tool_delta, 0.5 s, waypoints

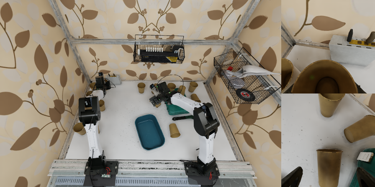R 116 786 589, -28 79 55, 78 -14 60, 93. L -322 786 747, -16 51 85, 98 -1 19, 68. Camera 883, 0 78 63, 100 0 0

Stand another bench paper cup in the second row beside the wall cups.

R487499536499502501501 L489501515502508503489
